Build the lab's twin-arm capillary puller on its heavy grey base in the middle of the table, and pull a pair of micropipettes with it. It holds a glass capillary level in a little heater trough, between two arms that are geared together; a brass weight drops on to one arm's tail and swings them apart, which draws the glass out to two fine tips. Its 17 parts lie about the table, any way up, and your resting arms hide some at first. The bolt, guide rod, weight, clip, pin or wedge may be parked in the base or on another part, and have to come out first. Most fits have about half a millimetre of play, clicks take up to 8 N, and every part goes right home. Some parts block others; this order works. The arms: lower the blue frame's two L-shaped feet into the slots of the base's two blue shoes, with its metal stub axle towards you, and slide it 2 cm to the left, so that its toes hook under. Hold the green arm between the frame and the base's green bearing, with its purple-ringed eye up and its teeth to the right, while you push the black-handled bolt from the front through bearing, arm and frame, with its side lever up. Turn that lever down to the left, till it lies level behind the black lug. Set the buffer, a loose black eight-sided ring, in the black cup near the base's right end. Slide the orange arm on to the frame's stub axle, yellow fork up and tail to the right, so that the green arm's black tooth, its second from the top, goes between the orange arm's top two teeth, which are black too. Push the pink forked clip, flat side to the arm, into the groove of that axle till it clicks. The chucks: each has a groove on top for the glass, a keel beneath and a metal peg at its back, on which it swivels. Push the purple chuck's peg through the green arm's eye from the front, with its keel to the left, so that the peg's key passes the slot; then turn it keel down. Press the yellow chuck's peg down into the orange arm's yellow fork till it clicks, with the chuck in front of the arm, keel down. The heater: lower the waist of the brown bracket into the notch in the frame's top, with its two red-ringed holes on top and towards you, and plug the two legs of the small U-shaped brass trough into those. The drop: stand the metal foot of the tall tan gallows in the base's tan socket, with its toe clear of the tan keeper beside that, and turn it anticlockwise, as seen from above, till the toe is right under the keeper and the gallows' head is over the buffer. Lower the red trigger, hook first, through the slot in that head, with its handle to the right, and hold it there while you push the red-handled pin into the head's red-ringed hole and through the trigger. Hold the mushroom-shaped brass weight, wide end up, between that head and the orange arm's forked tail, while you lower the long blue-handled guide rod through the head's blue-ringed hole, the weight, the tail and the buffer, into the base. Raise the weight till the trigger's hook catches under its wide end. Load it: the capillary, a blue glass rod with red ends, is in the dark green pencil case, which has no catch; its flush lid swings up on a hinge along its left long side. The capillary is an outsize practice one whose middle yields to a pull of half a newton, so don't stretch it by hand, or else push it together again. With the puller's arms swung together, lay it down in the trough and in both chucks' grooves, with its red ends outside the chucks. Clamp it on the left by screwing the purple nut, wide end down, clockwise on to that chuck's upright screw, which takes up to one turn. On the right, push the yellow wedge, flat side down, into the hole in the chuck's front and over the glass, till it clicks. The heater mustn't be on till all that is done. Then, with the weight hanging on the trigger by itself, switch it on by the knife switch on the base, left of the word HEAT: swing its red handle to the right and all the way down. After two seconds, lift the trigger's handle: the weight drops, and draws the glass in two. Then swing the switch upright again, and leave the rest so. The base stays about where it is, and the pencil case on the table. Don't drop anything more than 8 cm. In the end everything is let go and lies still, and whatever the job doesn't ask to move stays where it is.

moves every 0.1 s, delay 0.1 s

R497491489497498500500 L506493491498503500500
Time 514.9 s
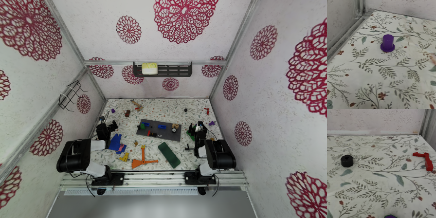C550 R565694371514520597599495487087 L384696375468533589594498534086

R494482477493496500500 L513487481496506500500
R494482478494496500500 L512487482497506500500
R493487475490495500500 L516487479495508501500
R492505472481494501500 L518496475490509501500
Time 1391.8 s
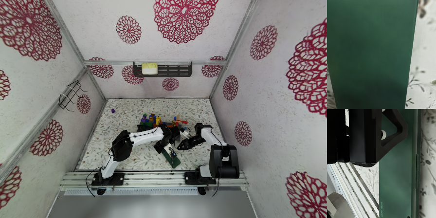C550 R525694321423562484552575540040 L500712327498600499421498439086

L507510503502500497500
L506508502
L505507502
L504506502
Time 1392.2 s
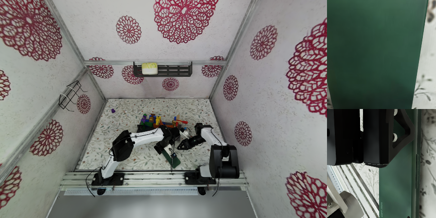C550 R525694321423562484552575540040 L501714327499600499420499439086

L503506502
L502506502
L502506502
L503506502
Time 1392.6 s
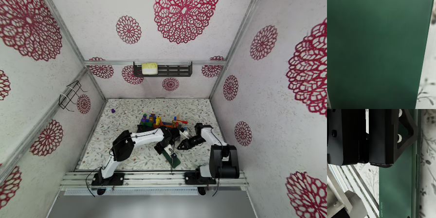C550 R525694321423562484552575540040 L501715328500600499420499439086

L503507502
L503507502
L502507501
L502506501
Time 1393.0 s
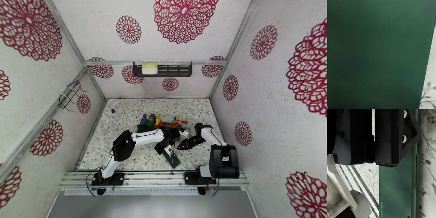C550 R525694321423562484552575540040 L501716328500600499420499439086

L502505502
L503503502
L503502502
L502502502
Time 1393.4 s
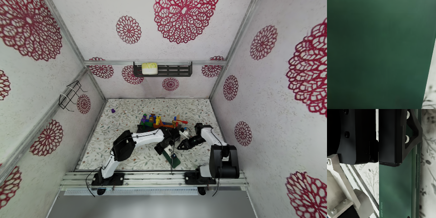C550 R525694321423562484552575540040 L501717328500600500420499439086

L502502502
L502502501
L502502501
L502502501
L502501502
L502501502
L502501501
L502501501
L502501502
L502501502
L502501502
L502501501
L502501501
L502501501
L501501501
L501501501
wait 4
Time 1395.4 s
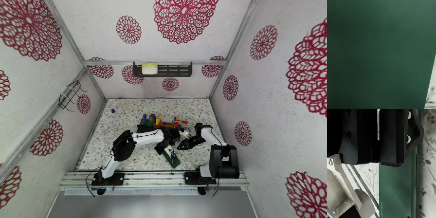C550 R525694321423562484552575540040 L501718328500600500420500440086

hold
hold
hold
hold
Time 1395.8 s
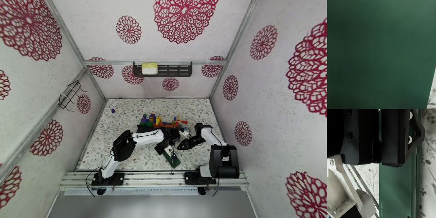C550 R525694321423562484552575540040 L502718328501600500420501439086

hold
L500499501
L500499502
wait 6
L503498501
L505496502
L504496502
L502498501
L498500499
L497501498
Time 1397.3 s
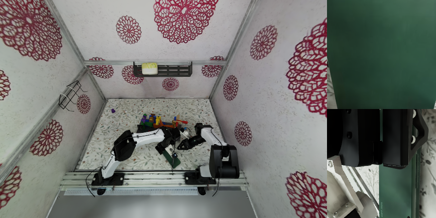C550 R525694321423562484552575540040 L503717329501600501421501439086

L497501498
L496502498
L496502498
L496502498
L498500499
hold
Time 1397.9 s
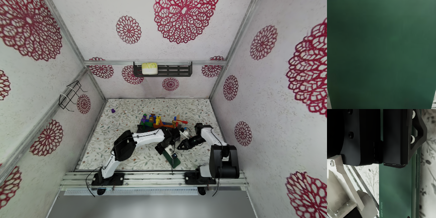C550 R525694321423562484552575540040 L502717328500600500421501439086

hold
hold
hold
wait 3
L501498501
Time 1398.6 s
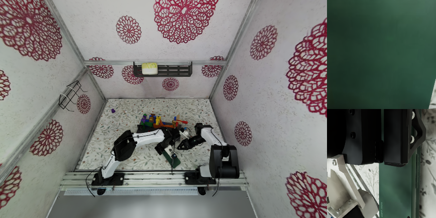C550 R525694321423562484552575540040 L502718328500600500421500439086

L501498501
L501498500
L501498500
L501497500
L501497501
L501497501
L501497500
L501497500
L501497500
L501497501
L501497501
L501497500
L501497500
L501497500
L501497501
L500497501
L501497501500500499493
L501497500500500499493
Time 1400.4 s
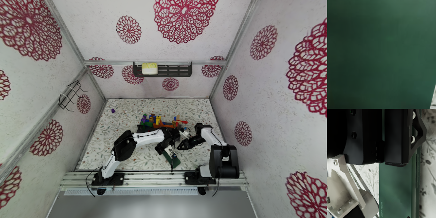C550 R525694321423562484552575540040 L502718328500600500421500439084

L501497500500500499486
L501497500500501499486
L501497500500501499486
L501497499500501499487
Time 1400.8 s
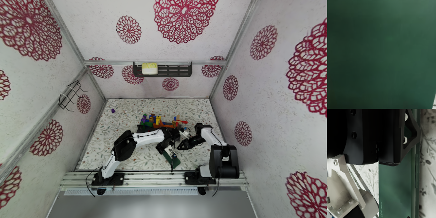C550 R525694321423562484552575540040 L502718328500600500421500439070

L501497499500500499493
L501497500500500499493
L501497500500500499493
L501497500
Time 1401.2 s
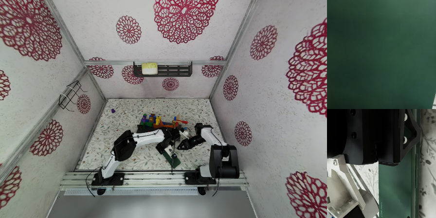C550 R525694321423562484553575540040 L502718328500600500421500439070

L501497499
L501497500
L501497499
L501497500
L501497499
L501497500
L501497499
L501497500
L501497500
L501497500
L501497499
L501497499
L501497499
L501497500
L501497500
L501498500
L501497500
L501497500
L501498500
L501498500
L501497500
L501497500
L501497500
L502499501
L504500502501500498490
L505501503
L506503504502500497490
L505501503505500494490
L505499502508500490490
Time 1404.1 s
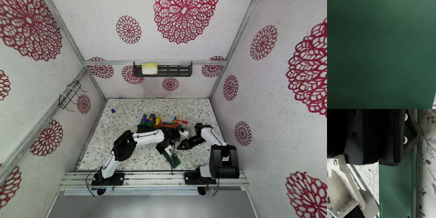C550 R525694321423562484553575540040 L502718328501600501421501439069

L504498501510500487490
L503497502510500486490
L504497503511499485490
L505497504511499485490
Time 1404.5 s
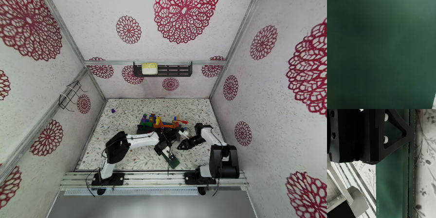C550 R525694321423562484553575540040 L500717327513599510421516441069

L506497503511499485490
L505497503511499485490
L504498503511499485490
L503498502511499486490
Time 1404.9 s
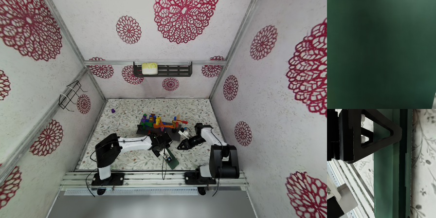C550 R525694321423562484553575540040 L499715326527594520424534444069

L503499502511498486490
L502500502510498487490
L501500501510498487490
L500501501510499487490
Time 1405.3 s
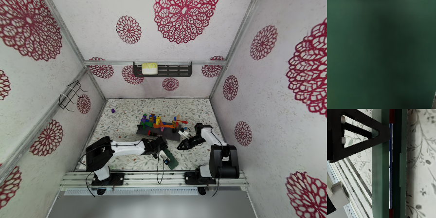C550 R525694321423562484553575540040 L498714325538588528429547448069

L499502500510499487490
L499503500510499487490
L502501502507499490490
L505499503505499494490
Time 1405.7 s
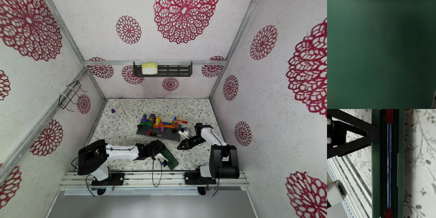C550 R525694321423562484553575540040 L497713325550578537437562453069

L507498504503499496490
L508497504502499496490
L507497504502499496490
L507496505502499496490
